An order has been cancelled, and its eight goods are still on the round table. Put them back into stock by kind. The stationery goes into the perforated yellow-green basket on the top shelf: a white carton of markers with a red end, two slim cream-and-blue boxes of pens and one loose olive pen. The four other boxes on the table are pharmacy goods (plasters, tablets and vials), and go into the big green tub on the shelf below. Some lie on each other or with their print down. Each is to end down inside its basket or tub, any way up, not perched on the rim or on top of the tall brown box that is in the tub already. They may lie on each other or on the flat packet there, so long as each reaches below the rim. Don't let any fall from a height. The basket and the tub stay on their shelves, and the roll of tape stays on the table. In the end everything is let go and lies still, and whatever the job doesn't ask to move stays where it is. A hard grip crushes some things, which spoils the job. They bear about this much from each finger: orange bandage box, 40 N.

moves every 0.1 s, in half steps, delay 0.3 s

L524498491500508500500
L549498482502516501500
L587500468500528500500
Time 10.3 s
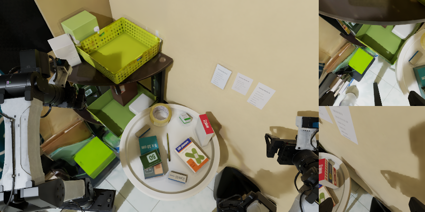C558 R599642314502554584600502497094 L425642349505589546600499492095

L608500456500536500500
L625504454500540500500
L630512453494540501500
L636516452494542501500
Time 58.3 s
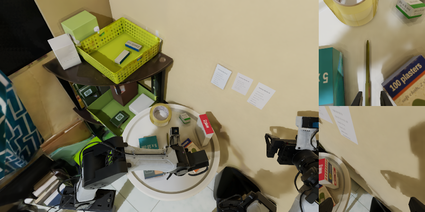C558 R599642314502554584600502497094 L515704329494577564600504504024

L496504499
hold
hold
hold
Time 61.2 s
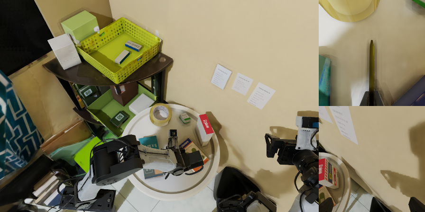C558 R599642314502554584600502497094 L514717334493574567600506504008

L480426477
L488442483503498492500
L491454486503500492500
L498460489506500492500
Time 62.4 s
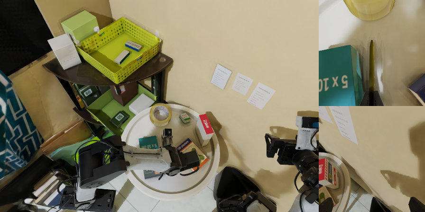C558 R599642314502554584600502497094 L506709329489577562599512503008

L504492505
L505492506
L504496505
L502498504
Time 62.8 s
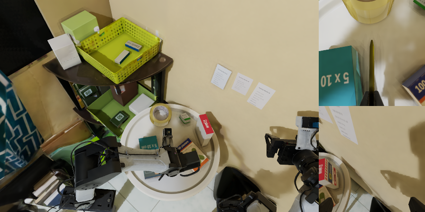C558 R599642314502554584600502497094 L507706328491577563600508504008

hold
hold
L495470514504506498500
L490440527505512496500
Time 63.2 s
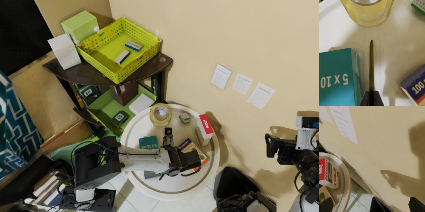C558 R599642314502554584600502497094 L508705329491576564600508504008

L481398548508520496500
L471378566508526499500
L463376570508534506500
L465380566507540510500
L472380561506544509500
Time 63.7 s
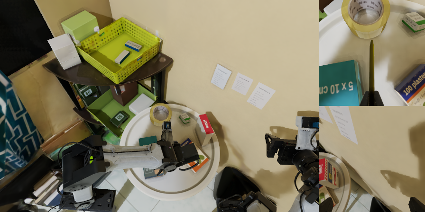C558 R599642314502554584600502497094 L507693333498574567600502500008

L477376560504546505500
L478374559504546501500
L480374557506546499500
L484384558506546499500
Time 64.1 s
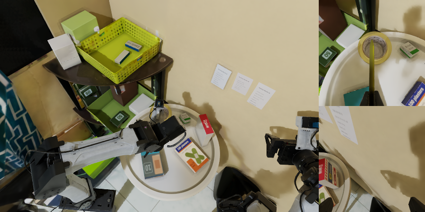C558 R599642314502554584600502497094 L500674344504571571599504491008

L488390559506546499500
L488390559508548496500
L487384558509548494500
L486384562510550493500
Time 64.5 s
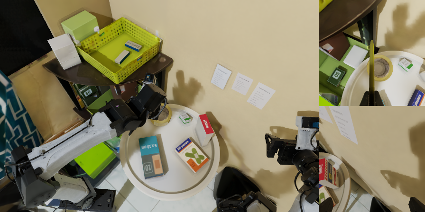C558 R599642314502554584600502497094 L493652356515567573597502477008

L488388566512550491500
L484404575512544491500
L479416582513540492500
L482446584509534494500
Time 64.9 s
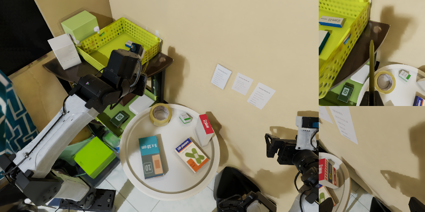C558 R599642314502554584600502497094 L485630367528561574594500465008

L485470584507530498500
L488514589499526502500
L488544596492524504500
L482574611488518506500
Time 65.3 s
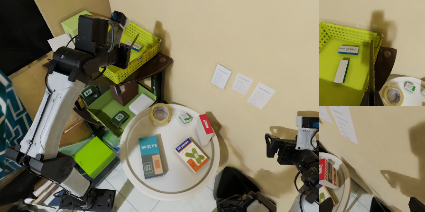C558 R599642314502554584600502497094 L475612383537554576590500456008

L476590622487516508500
L482598611488512506500
L488596596491512506500
L501580558493512502500
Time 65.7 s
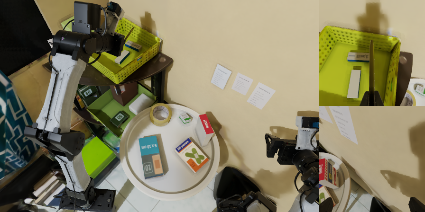C558 R599642314502554584600502497094 L469616397538557573588500453008

L507556538497512500500
L510540523500512497500
L510534523501512498500
L512530521502510497500
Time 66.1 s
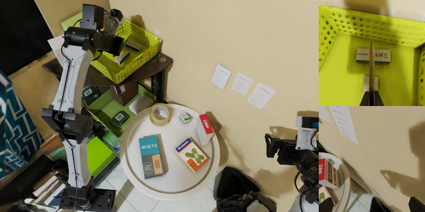C558 R599642314502554584600502497094 L464635411534568565589500454008

L513522520504510495500
L511516518504510495500
L511500518508510493500
L511492518510510493500
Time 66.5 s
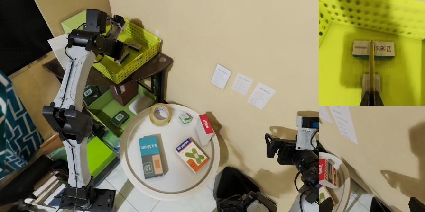C558 R599642314502554584600502497094 L464642412533572561588499453008

L511492518510508493500
L511492518509508494500
L512492517509508494500
L509490514509508494500
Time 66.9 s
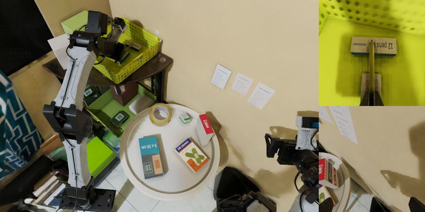C558 R599642314502554584600502497094 L464644412533573560588499453008

L509494512506506495500
L505500506
L503502502
L503506500
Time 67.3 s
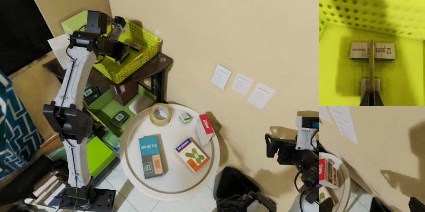C558 R599642314502554584600502497094 L465642413536570562587499450008

L500508500
L500508500
hold
hold
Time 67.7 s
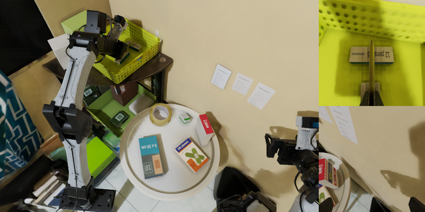C558 R599642314502554584600502497094 L465642414538568562586499449008

L500502500499500502517
L498502499499500502517
L498502499499500502511
hold
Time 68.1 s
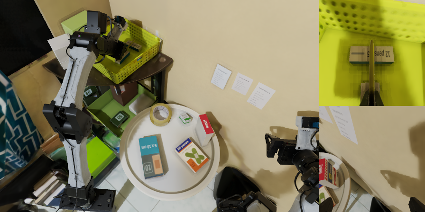C558 R599642314502554584600502497094 L465642414538568562586498449010

hold
hold
L500478500504500498500
L501458498506500495500
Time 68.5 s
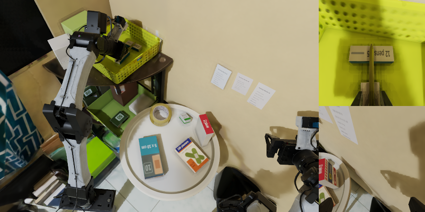C558 R599642314502554584600502497094 L465642414538569562586499449024

L506410482514498491500
L512374464522498487500
L530366437524496485500
L544370418522496484500
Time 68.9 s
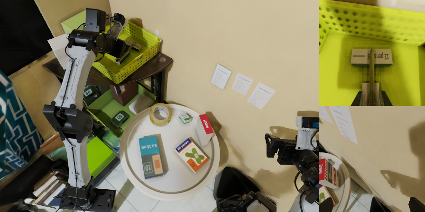C558 R599642314502554584600502497094 L466640414538567563586499449024

L559384394522504494500
L566392389529510504500
L567434398529520522540
L568470413529528534540
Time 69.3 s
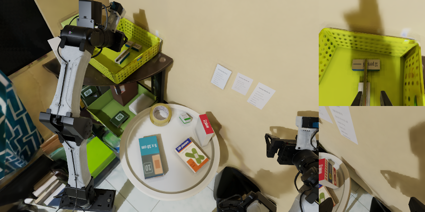C558 R599642314502554584600502497094 L469621407541558571586502449024

L568506429527534548533
L568530436525540554513
L564540441527542558507
L562540441527544558500
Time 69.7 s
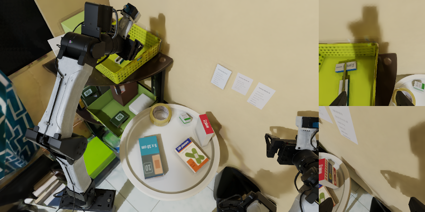C558 R599642314502554584600502497094 L481612391545554571579513440063

L561544446527544560500
L561548448526544559500
L560552447526544559500
L556554445524544561500
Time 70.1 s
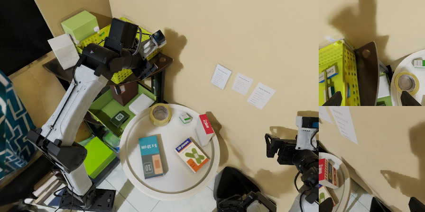C558 R599642314502554584600502497094 L496624380545564562551539423076

L555552444524546561500
L554556445524546561500
L554568448520544563500
L556578449519544564500
